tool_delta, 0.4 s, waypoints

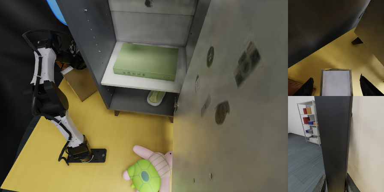R 147 346 16, -90 1 -44, -44 0 90, 28. L -343 582 618, 47 73 50, 74 -2 -67, 71. Camera 834, -1 84 55, 100 2 0

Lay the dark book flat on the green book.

R497499501498500499472 L500500501501500501484
